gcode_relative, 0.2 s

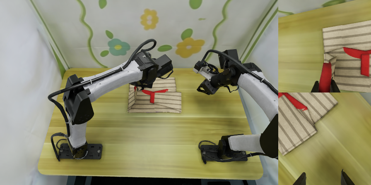R 283 -245 135, 32 34 -89, 74 -67 1, 44. L 288 63 179, 49 24 -84, -5 -95 -30, 14. Camera -165 33 837, 51 3 -86, 2 -100 -2

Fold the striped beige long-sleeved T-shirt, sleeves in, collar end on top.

T1 G91 G1 X0.2 Y-0.4 Z-0.9 A0.0 B0.1 C0.4 S44.3
T2 G91 G1 X-0.5 Y-18.8 Z-10.0 A1.7 B0.0 C-0.4 S0.0
